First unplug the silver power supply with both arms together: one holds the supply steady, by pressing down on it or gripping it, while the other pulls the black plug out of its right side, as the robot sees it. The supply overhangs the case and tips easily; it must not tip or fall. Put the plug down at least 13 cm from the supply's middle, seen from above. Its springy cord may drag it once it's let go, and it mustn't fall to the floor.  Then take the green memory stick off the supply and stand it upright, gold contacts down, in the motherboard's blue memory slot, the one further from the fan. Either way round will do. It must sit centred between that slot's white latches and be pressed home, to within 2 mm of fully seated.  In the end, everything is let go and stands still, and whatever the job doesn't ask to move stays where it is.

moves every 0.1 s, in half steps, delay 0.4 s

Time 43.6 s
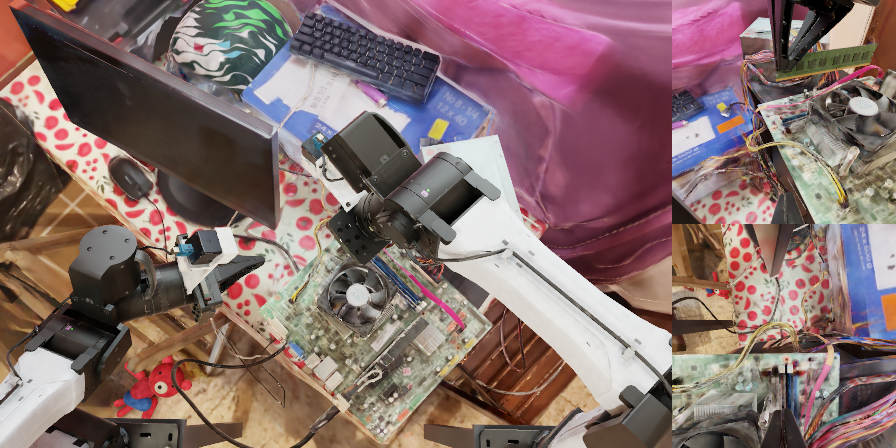C571 R503679314475594522572503569002 L473681300588533535537500407000

R504544499496500493498
R506544497496500493498
R507546496493500493498
R507538496493500493498
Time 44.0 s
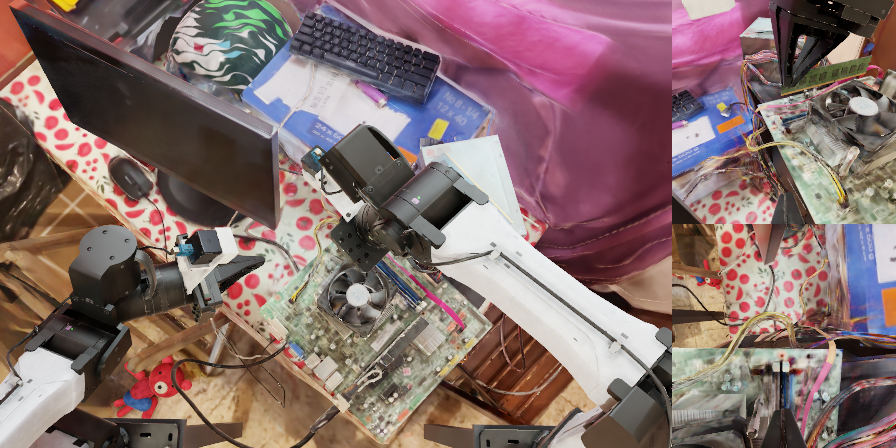C571 R504685313479595521571500571002 L473681300588533535537500407000

R506530497494500494498
R507530496493500493498
R507528493492500491498
R507526493492500491498
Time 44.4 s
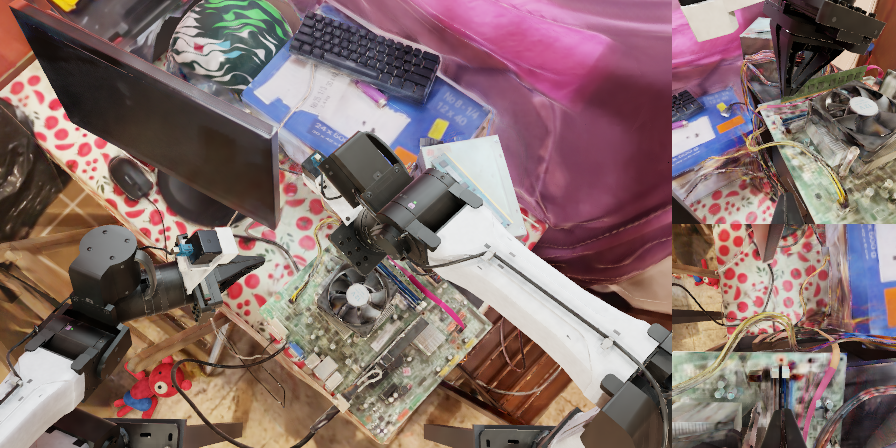C571 R504688313479595522571499571002 L473681300588533535537500407000

R509528494492500491498
R507522493493500493498
R507512493494500494498
R506506494
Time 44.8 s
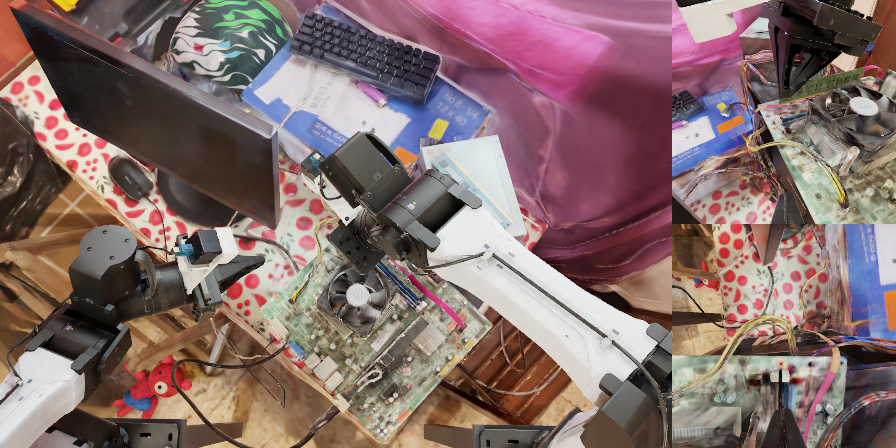C571 R503688314479595522571499571002 L473681300588533535537500407000

R506504497
hold
hold
hold
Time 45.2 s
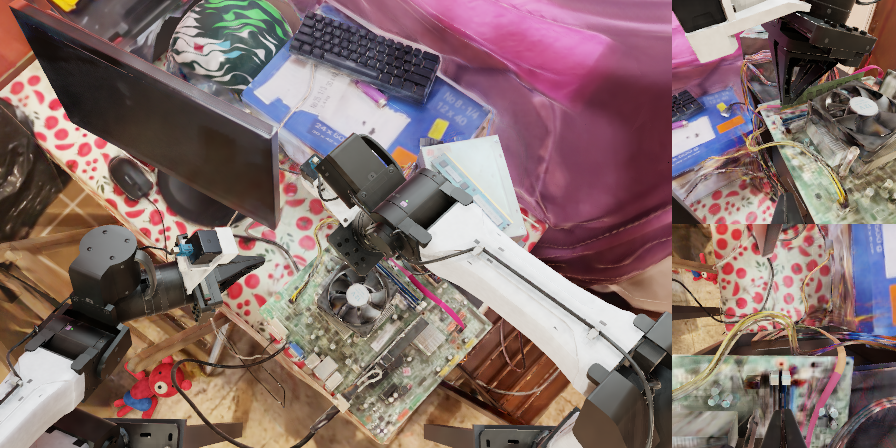C571 R504691313481596520570499571002 L473681300588533535537500407000

hold
hold
R501500504
R501504507500502500498
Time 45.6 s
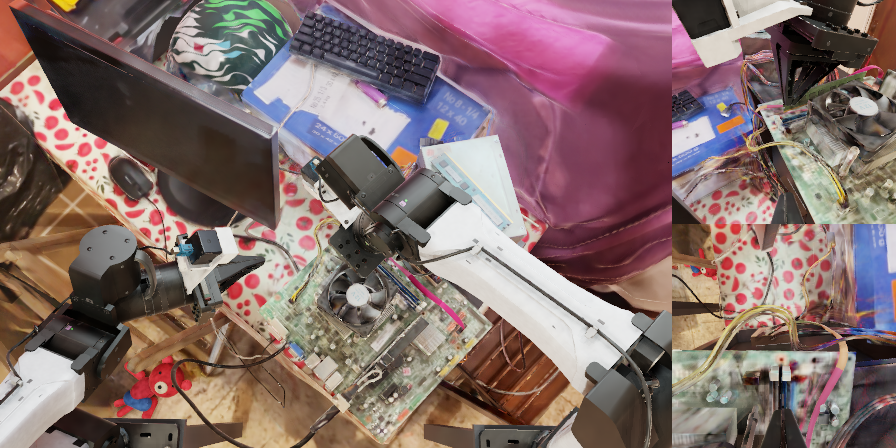C571 R504692312482597518570499571002 L473681300588533535537500407000

R501508507
R501510507499502499498
R500510506
R500510506499502499498
R499508507
R499508507
R499502507
R499498507
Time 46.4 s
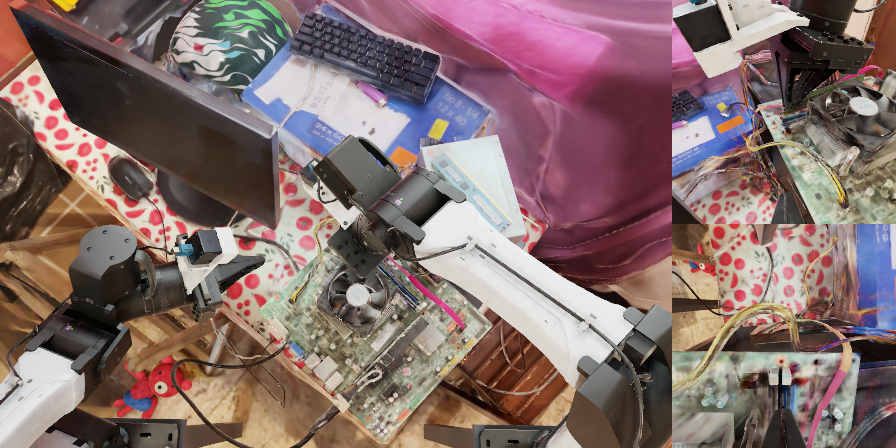C571 R505694312484597517570499571002 L473681300588533535537500407000

R499498507
R499498507
R499498507
R500498506
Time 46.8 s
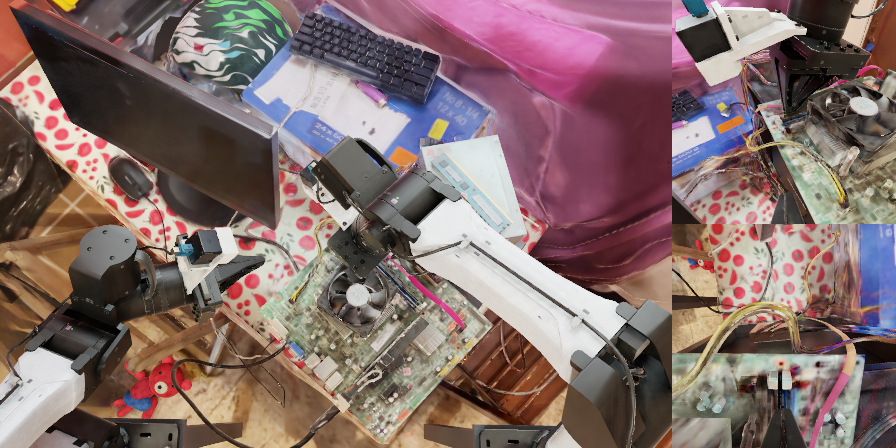C571 R505695312485598516570499571002 L473681300588533535537500407000

R500498506
hold
hold
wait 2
R496498504
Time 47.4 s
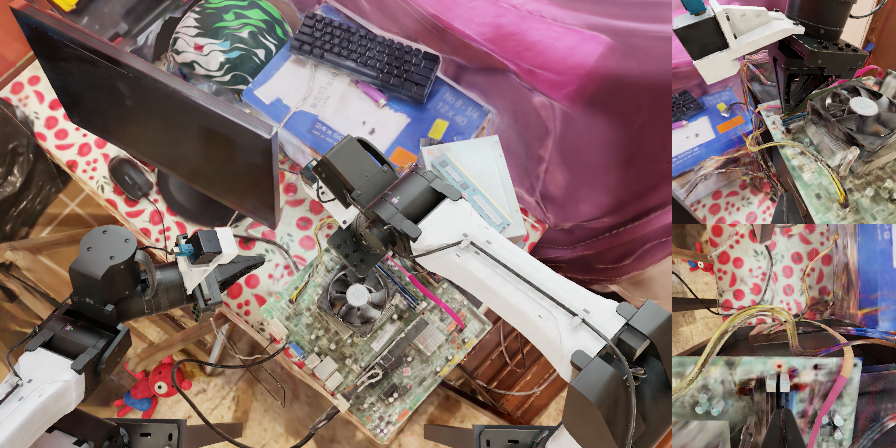C571 R505695313484597517571499571002 L473681300588533535537500407000

R493498507
R493500507
R493500507
R493500507500500500498
R493502507
R493506507499500499498
R497510503
R497508503501500501498
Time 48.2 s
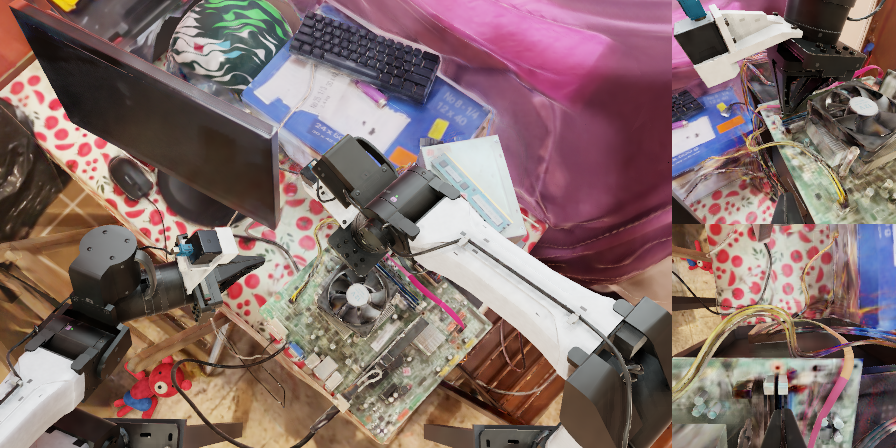C571 R505696313485598516571499571002 L473681300588533535537500407000

R499506501504500504498
R499508501508500509498
R499504501513500513498
R499506501513500513498
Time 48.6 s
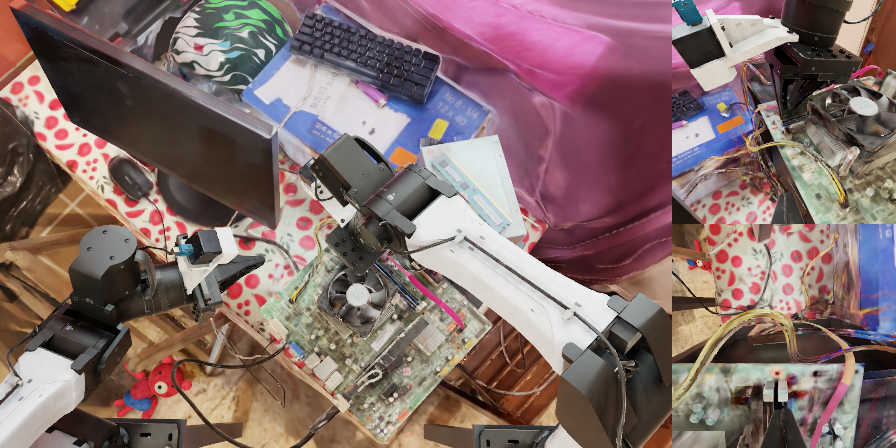C571 R504697314485598516571499571002 L473681300588533535537500407000

R499506501513500513498
R499506501511500511498
R499508501510500510498
R497508503506500509498
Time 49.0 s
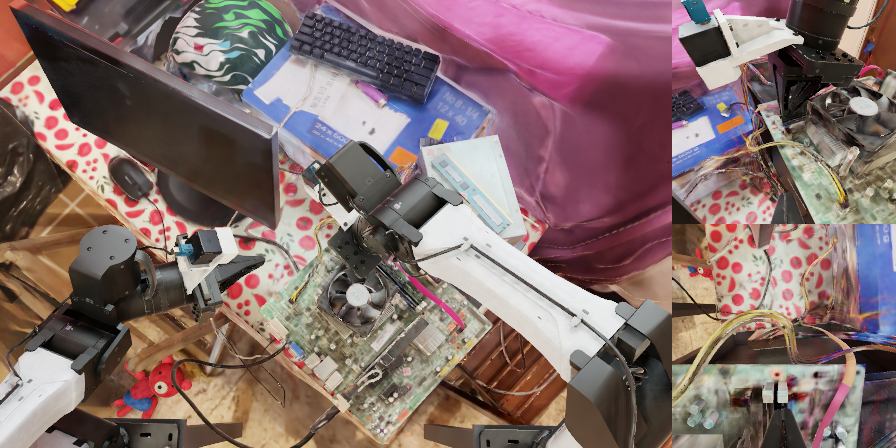C571 R504697313482596520571499570002 L473681300588533535537500407000

R497508503
R499508501
R499508501
R499508501
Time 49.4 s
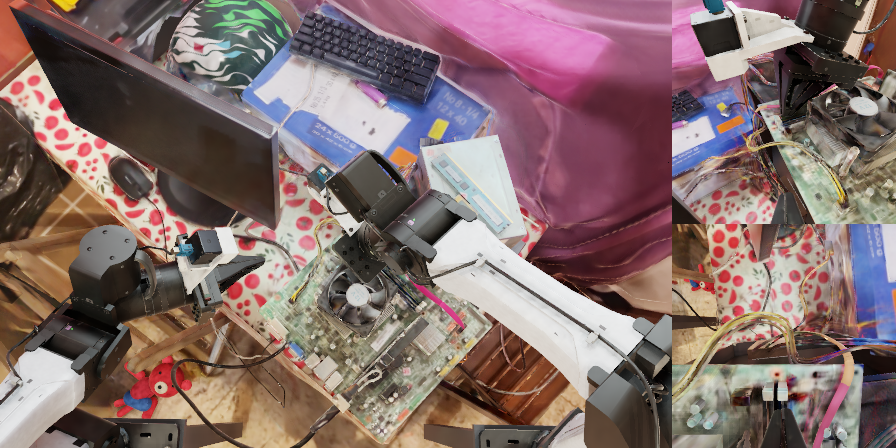C571 R504697313477594525571499570002 L473681300588533535537500407000

R499508501
R499508501
R499508501
R499508501500500500514
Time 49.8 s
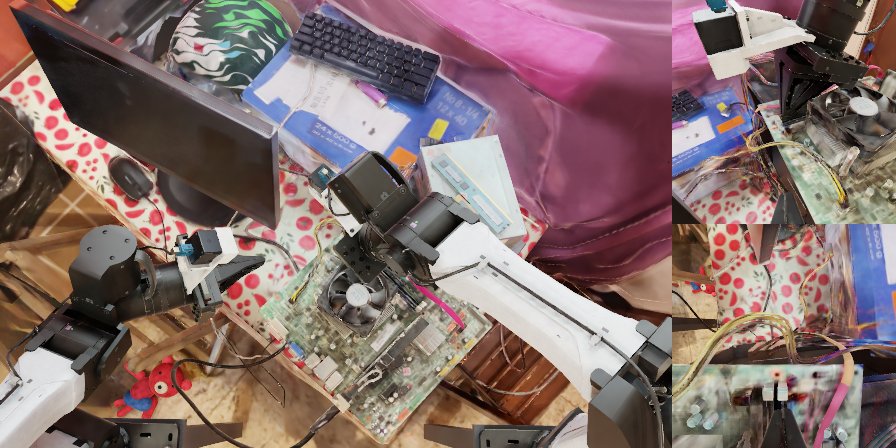C571 R504697313476594525571499570002 L473681300588533535537500407000

R497506503500500500507
R497504503
R499502499496500499500
R500496497494498497500
R500490497493498496500
R501458496494500497500
R504428493
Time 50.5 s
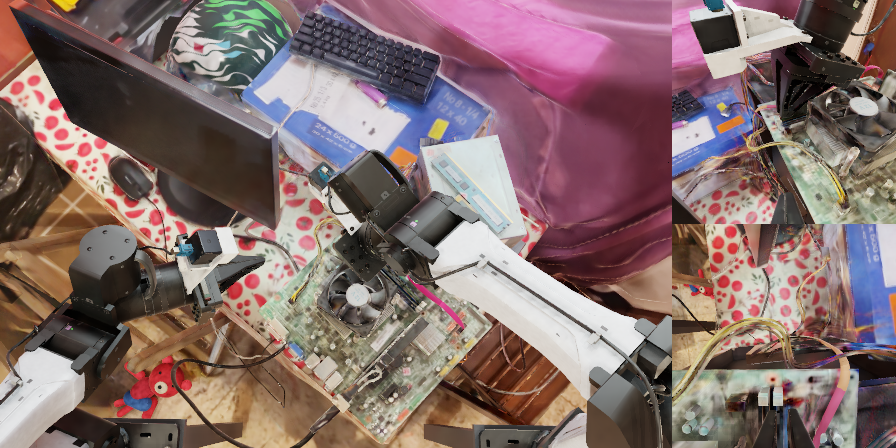C571 R504697314476594526571499570009 L473681300588533535537500407000

R509404489497500500508
R516392482496500499508
R534380469496498499538
R550370459496498499534
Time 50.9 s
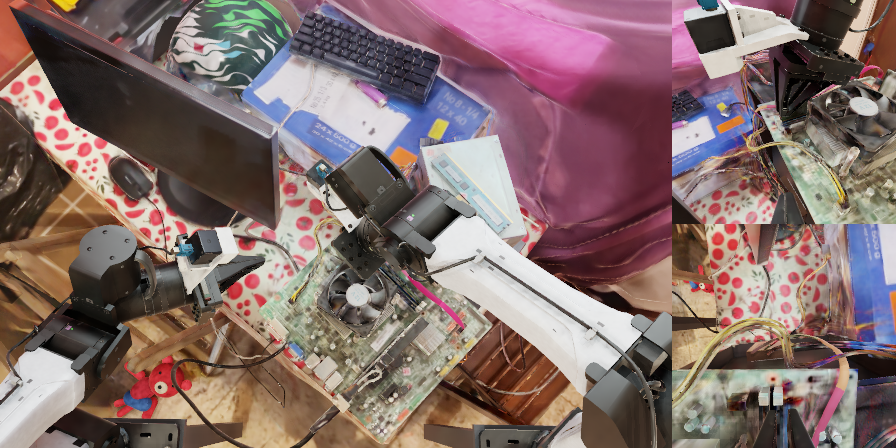C571 R504695315477594525571499570009 L473681300588533535537500407000

R546406461494498497518
R533444465494498497500
R520482469492496494500
R513496476493496496500
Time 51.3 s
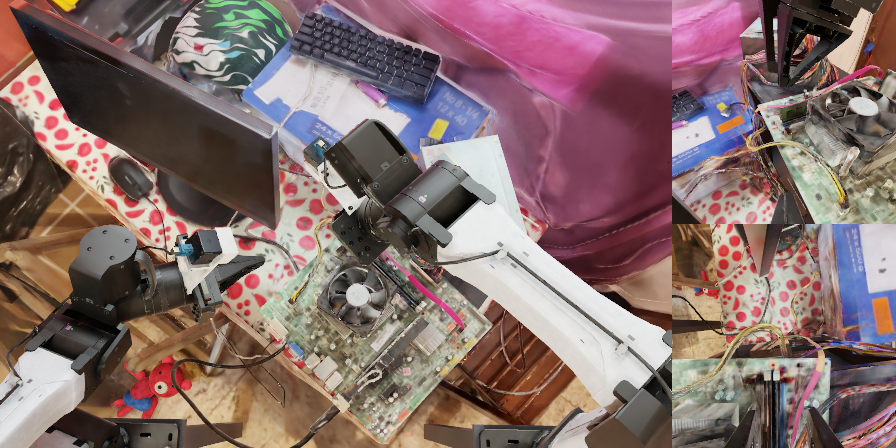C571 R505680315477594526572499570040 L473681300588533535537500407000

R507492482494496497500
R504490484
R502490487
R499488493
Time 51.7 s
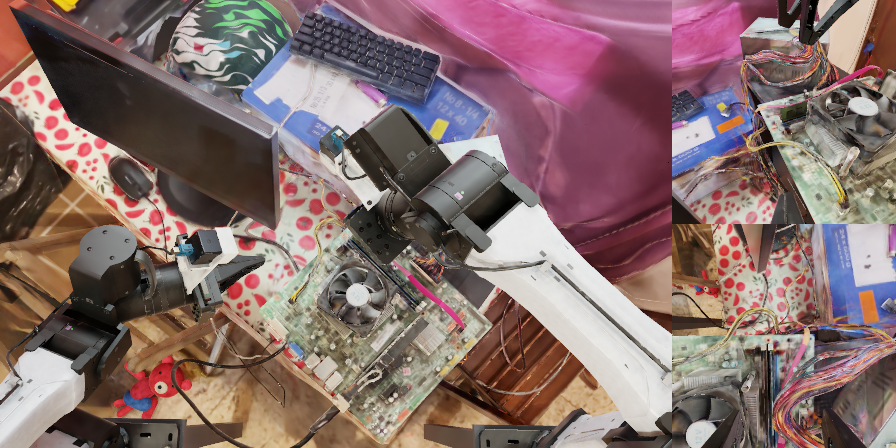C571 R509672313477594526572499569049 L473681300588533535537500407000

R499490496
R499492499
R499494499
R497494500
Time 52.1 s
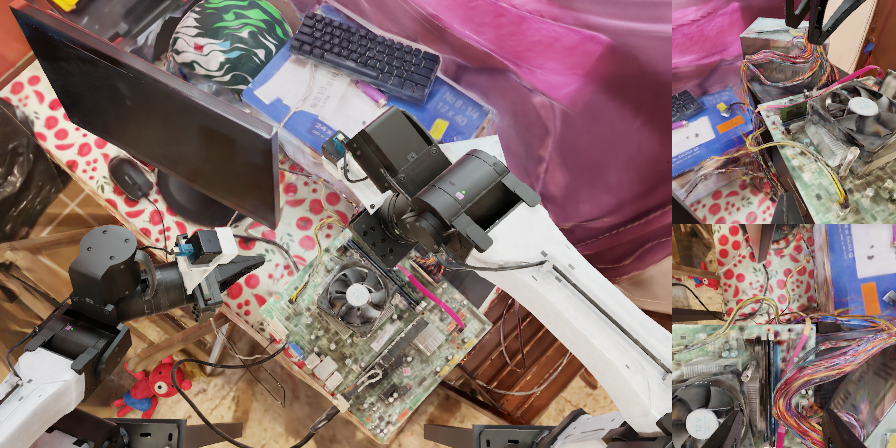C571 R510672312479595523572499570049 L473681300588533535537500407000

R499494501
R499496501
hold
hold
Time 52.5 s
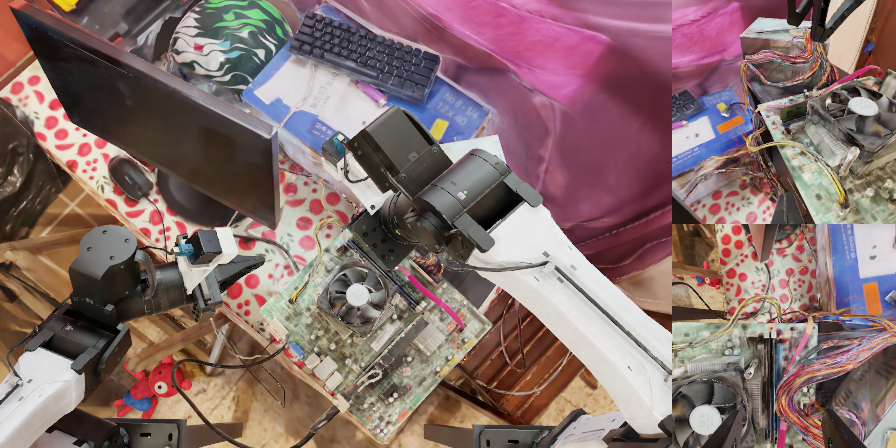C571 R510671311479595523571499570049 L473681300588533535537500407000

hold
hold
hold
hold
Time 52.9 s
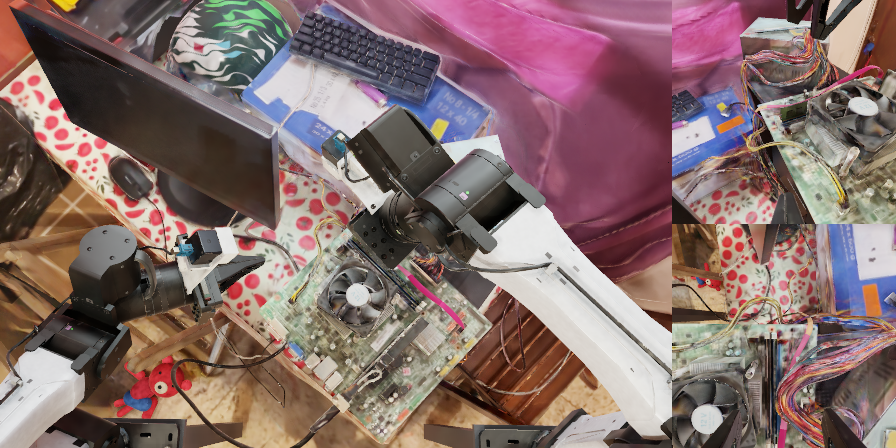C571 R510671311478595523571499570049 L473681300588533535537500407000

hold
hold
hold
hold
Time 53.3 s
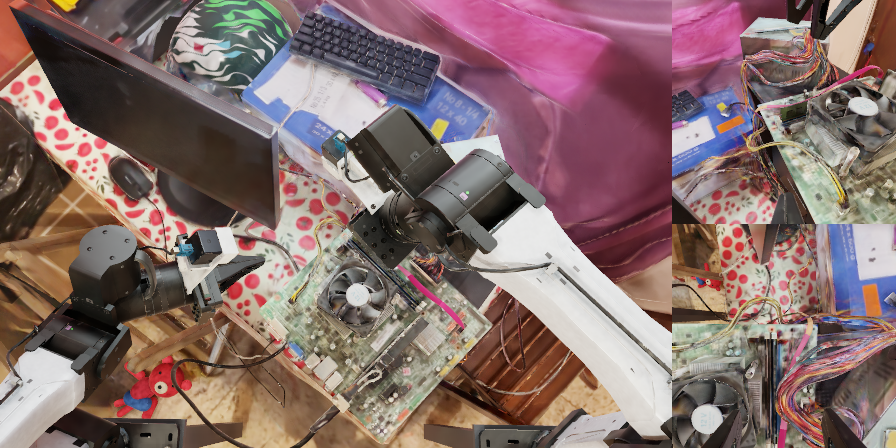C571 R510671311478595523571499570049 L473681300588533535537500407000

hold
hold
hold
hold
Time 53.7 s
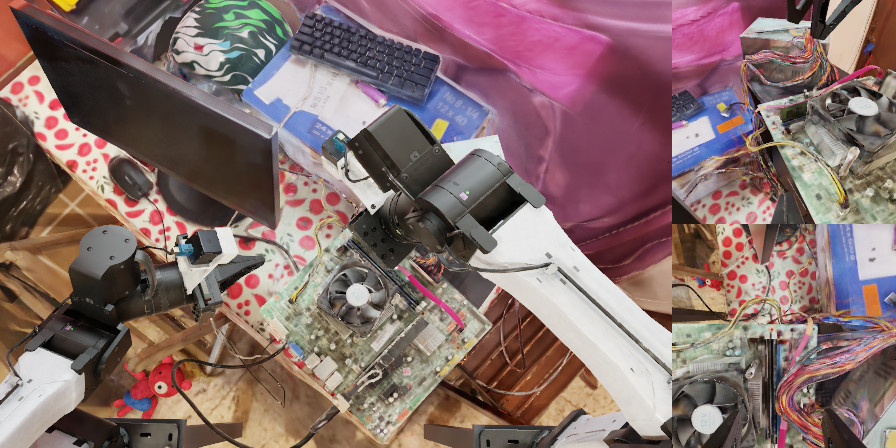C571 R510671311478595523571499570049 L473681300588533535537500407000

done
